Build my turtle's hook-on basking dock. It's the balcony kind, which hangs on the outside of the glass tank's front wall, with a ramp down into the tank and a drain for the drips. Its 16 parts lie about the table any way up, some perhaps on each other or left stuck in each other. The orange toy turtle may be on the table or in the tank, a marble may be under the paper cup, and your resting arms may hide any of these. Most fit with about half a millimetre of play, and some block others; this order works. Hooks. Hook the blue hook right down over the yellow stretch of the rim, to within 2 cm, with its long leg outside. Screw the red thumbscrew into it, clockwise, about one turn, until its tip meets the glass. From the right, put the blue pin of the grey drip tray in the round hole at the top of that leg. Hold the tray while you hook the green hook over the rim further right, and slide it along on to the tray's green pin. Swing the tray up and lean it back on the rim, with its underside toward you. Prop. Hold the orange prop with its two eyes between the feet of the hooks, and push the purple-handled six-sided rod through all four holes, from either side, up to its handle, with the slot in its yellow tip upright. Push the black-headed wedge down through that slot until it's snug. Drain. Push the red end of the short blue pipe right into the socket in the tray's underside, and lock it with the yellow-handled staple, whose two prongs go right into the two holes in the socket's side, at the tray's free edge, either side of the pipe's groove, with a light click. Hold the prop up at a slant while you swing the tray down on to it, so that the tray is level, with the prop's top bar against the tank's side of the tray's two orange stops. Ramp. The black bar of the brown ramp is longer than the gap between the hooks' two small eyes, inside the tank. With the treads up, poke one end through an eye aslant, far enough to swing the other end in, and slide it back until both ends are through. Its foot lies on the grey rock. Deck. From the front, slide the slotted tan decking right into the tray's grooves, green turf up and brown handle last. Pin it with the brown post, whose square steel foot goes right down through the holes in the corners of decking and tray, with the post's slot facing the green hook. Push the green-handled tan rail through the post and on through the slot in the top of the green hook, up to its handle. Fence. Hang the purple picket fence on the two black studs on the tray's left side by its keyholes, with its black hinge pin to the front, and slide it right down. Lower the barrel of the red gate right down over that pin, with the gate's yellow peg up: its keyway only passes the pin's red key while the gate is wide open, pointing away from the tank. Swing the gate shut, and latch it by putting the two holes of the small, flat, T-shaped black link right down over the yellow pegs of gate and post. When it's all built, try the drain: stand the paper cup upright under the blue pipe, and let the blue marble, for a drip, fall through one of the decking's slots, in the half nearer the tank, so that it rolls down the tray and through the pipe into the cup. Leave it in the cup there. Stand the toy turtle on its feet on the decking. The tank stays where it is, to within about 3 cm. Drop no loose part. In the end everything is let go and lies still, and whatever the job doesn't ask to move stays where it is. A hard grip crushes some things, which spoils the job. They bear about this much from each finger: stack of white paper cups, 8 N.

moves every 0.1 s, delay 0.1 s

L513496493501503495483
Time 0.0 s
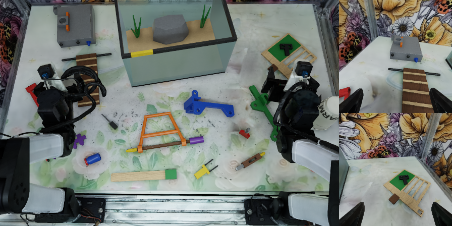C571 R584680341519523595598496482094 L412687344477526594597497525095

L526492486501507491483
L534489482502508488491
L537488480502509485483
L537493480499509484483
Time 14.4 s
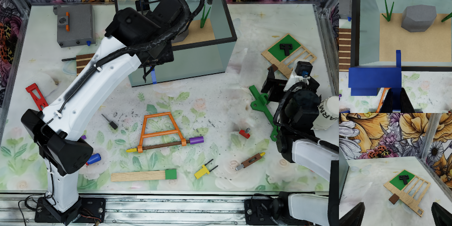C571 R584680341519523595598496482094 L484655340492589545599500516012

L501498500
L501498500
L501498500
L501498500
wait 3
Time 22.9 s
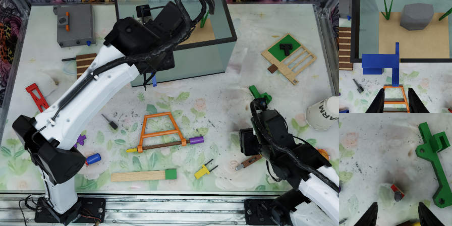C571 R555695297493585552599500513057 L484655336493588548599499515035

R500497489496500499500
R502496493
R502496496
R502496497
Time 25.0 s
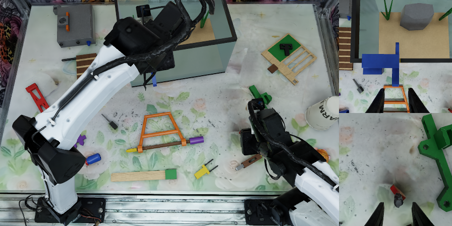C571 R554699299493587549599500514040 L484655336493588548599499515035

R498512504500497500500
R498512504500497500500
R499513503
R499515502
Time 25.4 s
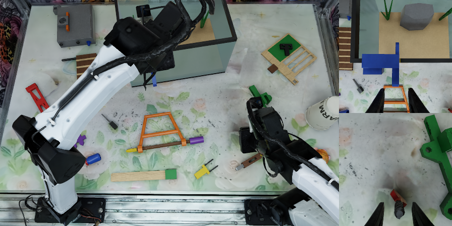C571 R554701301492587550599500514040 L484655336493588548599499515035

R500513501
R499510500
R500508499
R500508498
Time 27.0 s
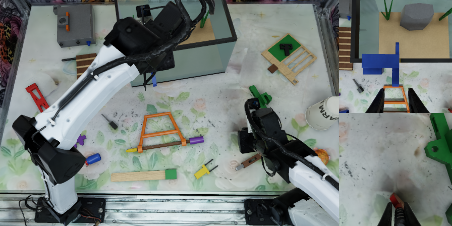C571 R554705301491587549599500517012 L484655336493588548599499515035

R500500499500500500489
R500500499500500500489
R500500500500500500489
R500490499
R500481499
R500466499
R499452502
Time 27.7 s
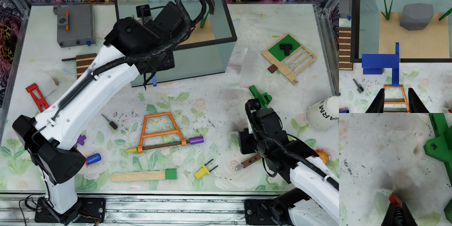C571 R554702300492587548599500517012 L484655336493588548599499515035

R499461502
R501478498
R503495494497500499490
R502498495
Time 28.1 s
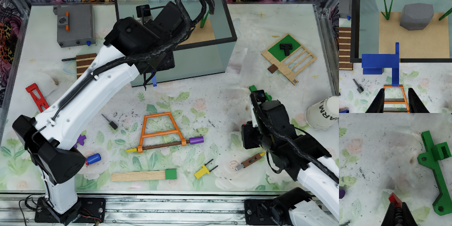C571 R554693301491587549599501517012 L484655336493588548599499515035

R500496499
R500494501
R499494502
R499493503
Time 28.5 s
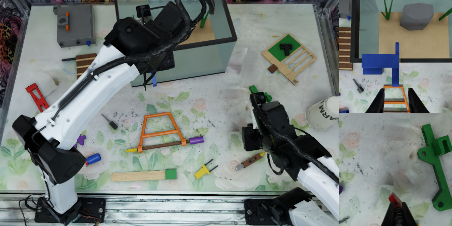C571 R554693300492588548599500517012 L484655336493588548599499515035

R499494503
R499497502
hold
hold
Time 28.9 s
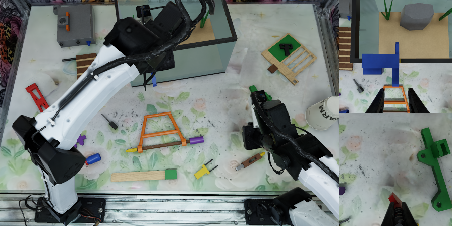C571 R554692301491587549599501517012 L484655336493588548599499515035

hold
R495495498498500504490 L502493488504501497500
R489490496495500508490 L504485475509502495500
R485486494493500512490 L506474464513502492500
R488491494494501510490 L506466476515501491500
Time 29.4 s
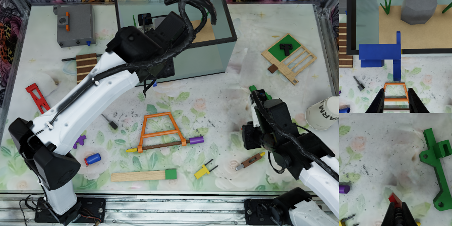C571 R552689301486587548598506518012 L485657328495588548599499511035

R488495491491501511490 L504462481517499489500
R486495489489501512490 L503469481516498489500
R483491489488501514490 L503472473516498490500
R481488490488501515490 L506466469517499487500
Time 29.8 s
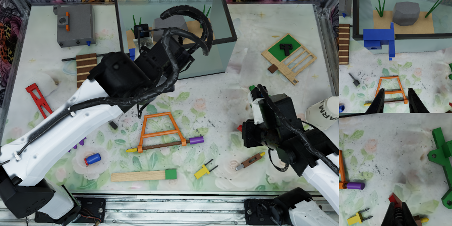C571 R548685300476587543597518517012 L487650319505582557599488507035

R480489488486501515490 L505463469517499484500
R481491487486501514490 L502464472516498484500
R481490486485501515490 L502466472515497483500
R481490486484501515490 L504466472514497483500
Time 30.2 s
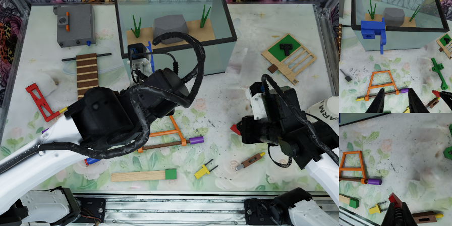C571 R543680298464587535593533515012 L489641306519572567596473501035

R481490487485501514490 L503469473512497483500
R480489487484501514490 L502468473511497482500
R480488486483501515490 L501468472510497481500
R481489487484501514490 L500470474509497481500
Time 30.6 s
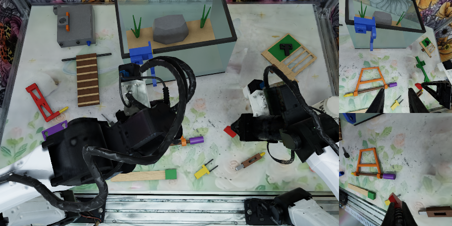C571 R537676296453584525588546510012 L491634294532563571591459495035

R479487486483501515490 L501471472508497479500
R477485484481500516490 L501472471507497476500
R481488486483500513490 L500477480505497481500
R480486486482500514490 L500482485504497478500
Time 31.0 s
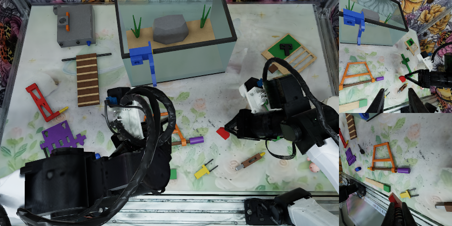C571 R532670294441580515581559504012 L493629282546553571582443489035

R479485485480501515490 L502487488503497476500
R475481484477500517490 L505498488502499473500
R473478484476500518490 L508501492501500470500
R473477482475500518490 L509505498501500468500
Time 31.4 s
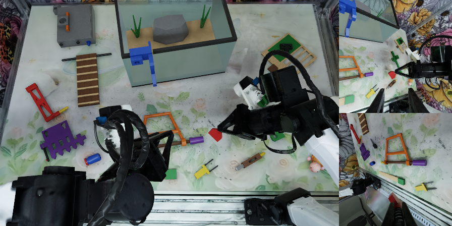C571 R526665292431572504572569493012 L493632277556544571570429489035

R473477482474500518490 L512505500501501466500
R473476481474499518490 L515503500501502465500
R472475481473498518490 L517501498501504464500
R472474481473497518490 L517499498502505463500
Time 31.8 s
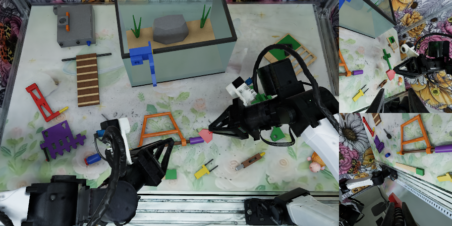C571 R519658289420559492559578479012 L495644277565530569552415488035

R472474482472497517490 L516498498503506462500
R480481486479498513490 L514493498504506464500
R487487491486498509490 L513487497505506466500
R493492495491499505490 L511481497505506468500
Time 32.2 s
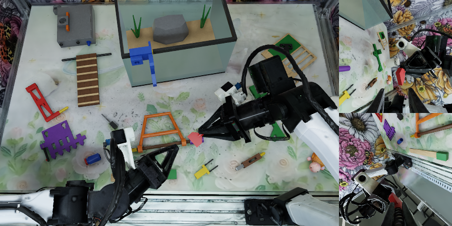C571 R513653286413546482550580465012 L499654276574513566529405486035

R495496496493499503490 L507476498504504475500
R495497496495499503490 L504475499504503478500
R496498496495498502490 L503476499504503480500
R496499497496498502490 L502486499504503483500
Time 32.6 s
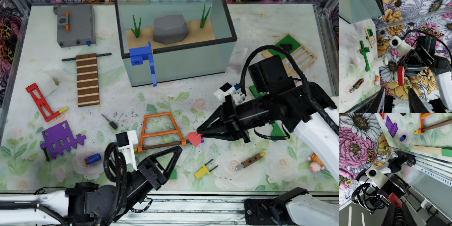C571 R512652285412543480548580463012 L501653276577499564512402484035

R498501498497499501490 L502490498504503485500
R499500498 L501487498504503484500
L501486498504503484500
L500485498504502486500
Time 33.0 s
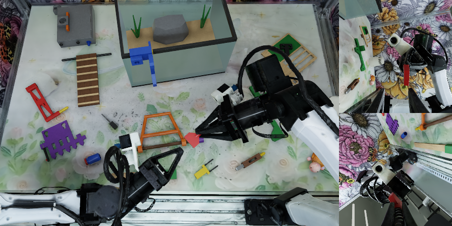C571 R511652285412542478547579461012 L502657275577493563505402483035

L499482499504502488500
L498480499503501490500
L498482499503501492500
L498487499502501494500
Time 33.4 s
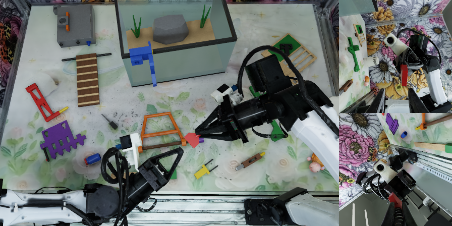C571 R511652285412542478547579461012 L502655275577487562498402482035

L499490499502501496500
L499493499502501497500
L500496499
hold
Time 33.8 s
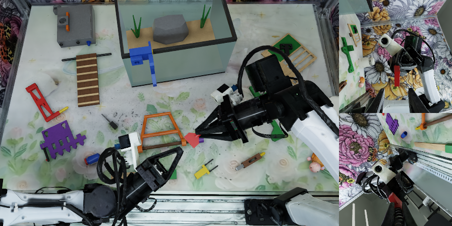C571 R511652285412542478547579461012 L502652275577483562494402481035

hold
hold
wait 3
L506500506500500501500
L510498510501500502500
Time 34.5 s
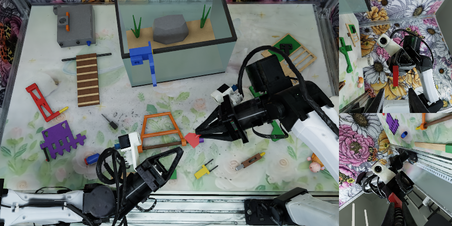C571 R511651285412542478547579461012 L502653275577483561494402480035

L513496512
L515490508
L515490506
L513492505
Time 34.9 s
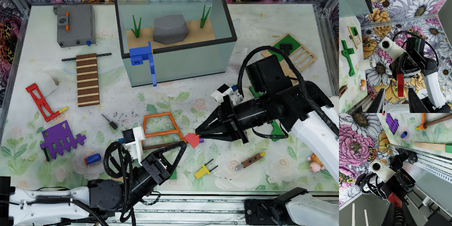C571 R511652285412542478547579461012 L505653279577484562497402479035

L511492505500502499500
L510492505
L511491505
L511493504
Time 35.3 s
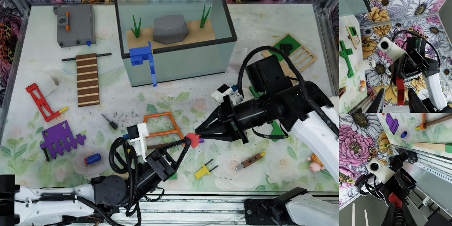C571 R511652285412542478547579461012 L507653281577484561497402478035

L509493503
L506493502
L504493501
L504494501
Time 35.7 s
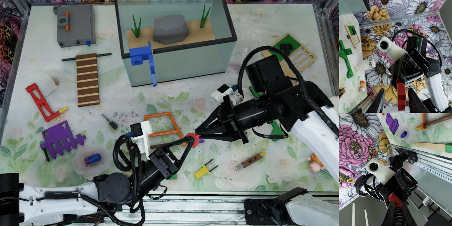C571 R511652285412542478547579461012 L508653281578484561497402478035

L504493501
L503493501
L503495501
L501498500
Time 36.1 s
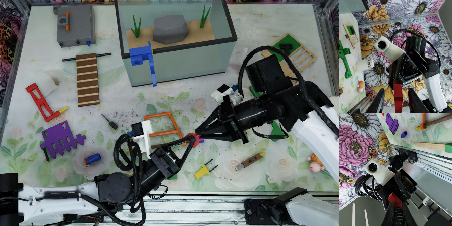C571 R511652285412542478547579461012 L509651281578483561496402479035

hold
hold
hold
hold
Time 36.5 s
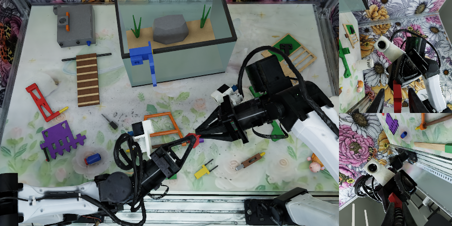C571 R511652285412542478547579461012 L509651281578484561496402479035

hold
L500499500501500500465
L500499500501500500465
L500499500501500500486
L500499500501500500492
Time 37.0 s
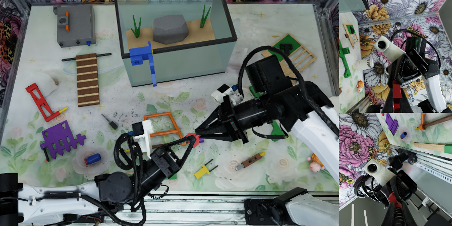C571 R511652285412542478548579462012 L509651281578484561496402479008

L500499500501500500492
L500499500501500500492
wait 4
R500500500499500500524
R500500500499500500524
R500500500499500500519
hold
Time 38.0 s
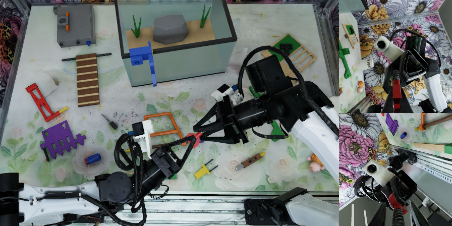C571 R511652285412542479548579462034 L510651281578483560496403478008

hold
hold
R506497501
R511495503
R514493504
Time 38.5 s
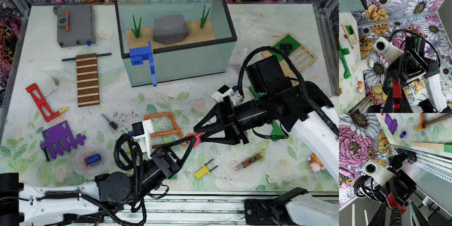C571 R512652285412543478548578460034 L509651281578483560496403478008

R510492504
R508493502503498501500
R507493501502498501500
R508493503
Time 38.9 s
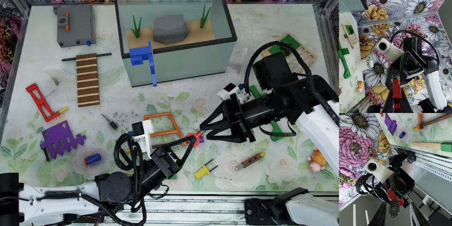C571 R515651286412543478548578460034 L509651281578483560496402478008

R509493504
R509493503
R508493502
R505494501
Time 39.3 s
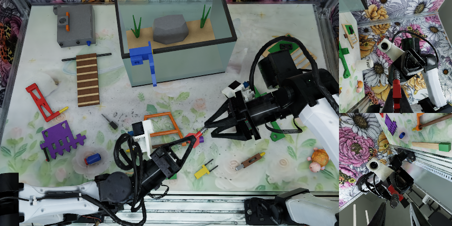C571 R518649287412543478548578460034 L509651281578483560495402479008

R503496500
R501496501
R501497502
R500497503
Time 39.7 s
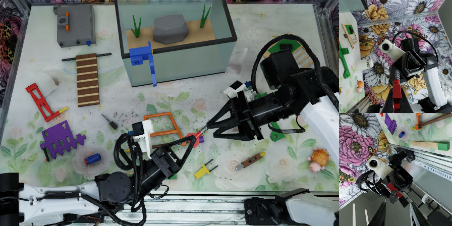C571 R519649286412543477548578460034 L509651281578483560495402479008

R500496503
R500497503
R500498501
hold
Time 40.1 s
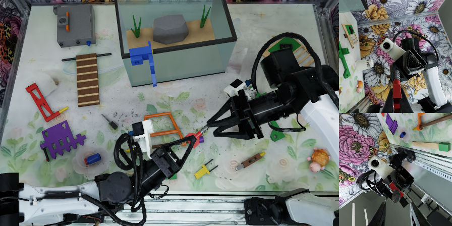C571 R519648287412542478548579462034 L509651281578483560496402479008

hold
hold
R496499506507497498500 L491503510496493499492
R492499512514494497500 L483506520493486498492
R489499518521491495500 L475509529490479496492
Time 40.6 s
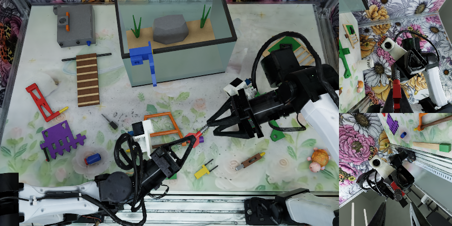C571 R518647288412543478548581465034 L508652283576484563496402481008

R488503520524490493500 L471511533489476496492
R489505521526490492500 L469513534489474495492
R490506522526490491500 L469514534489474495492
R490506523527490491500 L469515534490473494492
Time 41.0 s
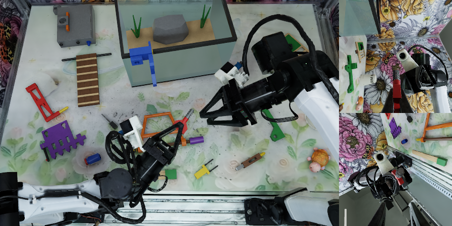C571 R514646294417551479554583488034 L501654293558489581495401489008

R489506524528490491500 L469515534491473494492
R489506524528490491500 L469515533492473494492
R489506525528490491500 L468512532493473493492
R489505527528490491500 L468511531494473492492
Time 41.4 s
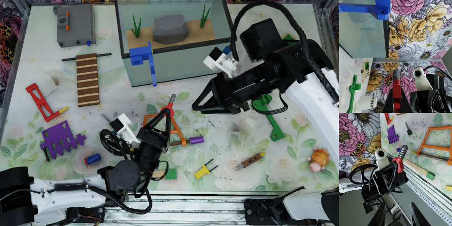C571 R510645299422561483559580514034 L493658304534494594493400496009

R489505528528490491500 L468512530494473492492
R489504528528489491500 L468513530495474492492
R489504528528489491500 L468514529496474492492
R489504528528489491500 L470514528496475494492
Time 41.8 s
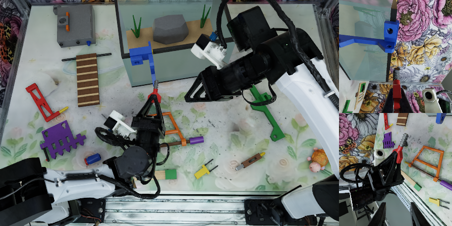C571 R507645306428569490561569539034 L484661315508497600486401498009

R489504528528490491500 L473514527497477494492
R488503528528490491500 L479510527498484496492
R488502529528490492500 L484509528499490498492
R487501531529490492500 L491508518499495500492
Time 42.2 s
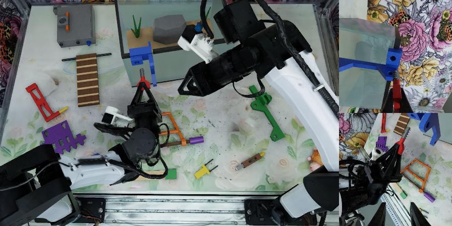C571 R503645312434575498559554560034 L477663325488498599480402496009

R487500532529490491500 L498507508
R486499533529490491500 L504506501
R486499533529490491500 L504505500
R487499532529491491500 L505505500
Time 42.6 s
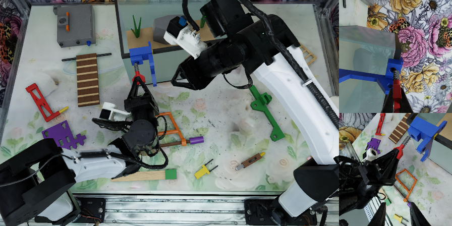C571 R499645319439579508553533578034 L475663327485499599480402496009

R487499533529491491500 L505505500
R485497534529491491500 L504504500
R484496535529491491500 L503502500
R484495535529492490500
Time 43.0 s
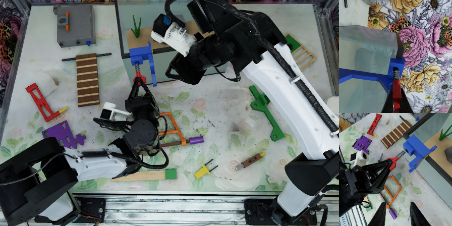C571 R495645326444580519545510589034 L475664327485499599481402496009

R485495535529492490500
R485494536529493490500
R484494536530493490500
R484493535528494491500
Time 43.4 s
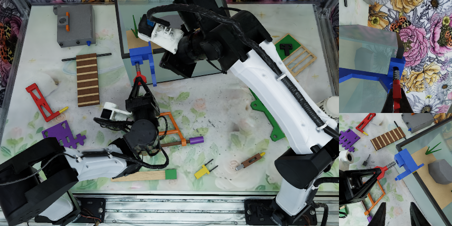C571 R491645333449580532534485593034 L476664327486499599481402496009

R485492532526495492500
R487491530523496494500
R491491524518498496500
R491491521516499497500
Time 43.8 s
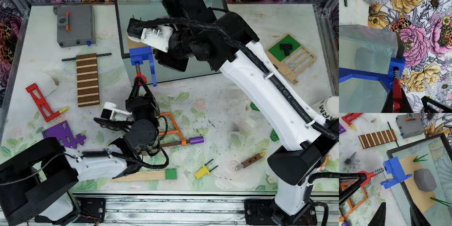C571 R489645339452578541525467591034 L476664327486499599481402496009

R491491520515500497500
R489492519514500497500
R489492519514500498500
R490493519514501498500
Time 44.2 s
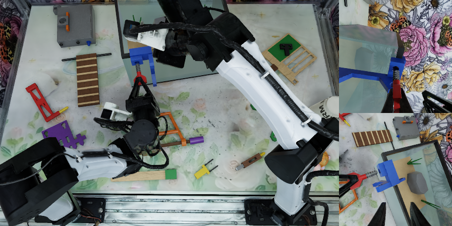C571 R487644342453576546520458589034 L476664327486499599481402496009

R491493518513501498500
R492494515510502499500
R493496513508502500500
R494495511507503501500
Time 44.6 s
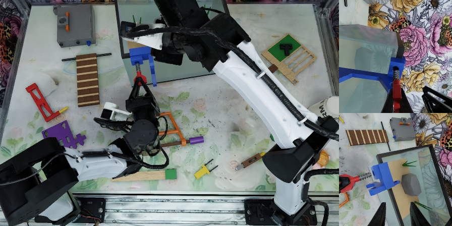C571 R486644344454574549517453587034 L476664327486499599481402496009

R495493510506503501500
R495494509506503501500
R495495508505503501500
R496496507504503501500
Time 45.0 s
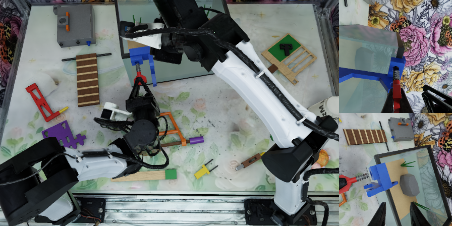C571 R485643345455573552517450585034 L476664327486499599481402496009

R497498506503502501500
R499499504
R500499502
hold
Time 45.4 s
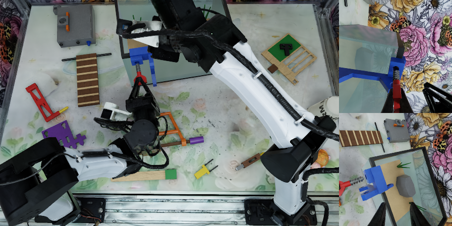C571 R485642346455570555518447583034 L476664327486499599481402497009

R501502499
R501502499
R500502499
R501502499
R501502499
R500502499
R501502499
R501502499
R501502499
hold
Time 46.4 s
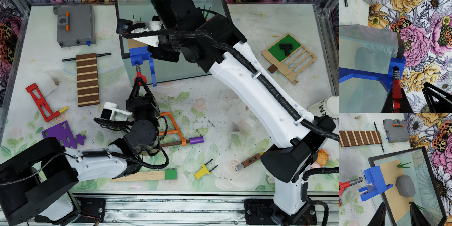C571 R485643346455571555519448583034 L476664327486499599481402497009

hold
R501498500
R501498500 L499501502500502500492
R501498500 L498501505500503500492
R501498500 L498501505500503500492
R501498500 L497501505
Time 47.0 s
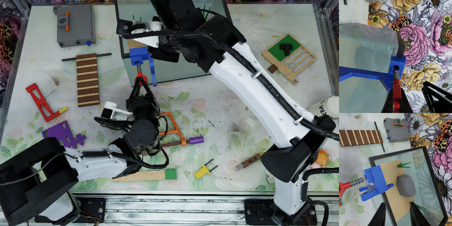C571 R485643346455571554519448583034 L476664328488499599481402497009

L497502504
L497502504
L497502503
L497502502
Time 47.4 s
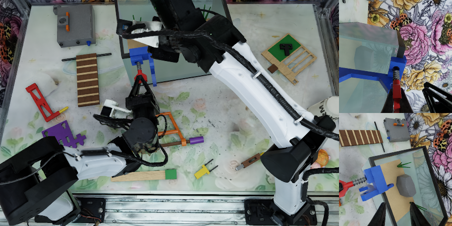C571 R485643346455571554519448583034 L476664329488499599481402497009

L498501502
L497501501
L497502501
L497502501
